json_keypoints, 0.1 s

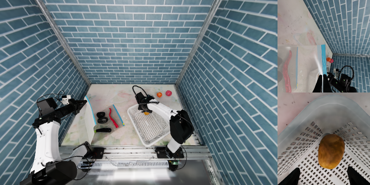R 327 -132 101, 34 -10 -93, -29 -96 0, 78. L 286 325 285, 80 -45 -40, 24 -37 90, 3. Camera -57 -61 801, 64 -1 -77, -1 -100 1
{"right": {"points": [286.2, -119.9, 213.5, 341.8, -84.9, 101.7, 313.2, -178.8, 101.2]}, "left": {"points": [190.0, 378.8, 333.0, 289.0, 321.0, 295.7, 283.5, 329.5, 275.0]}}

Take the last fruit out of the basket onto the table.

{"right": {"points": [282.4, -125.8, 215.0, 338.6, -92.5, 102.9, 308.8, -186.8, 103.5]}, "left": {"points": [190.0, 378.7, 333.0, 288.6, 321.5, 294.3, 283.8, 328.9, 276.3]}}
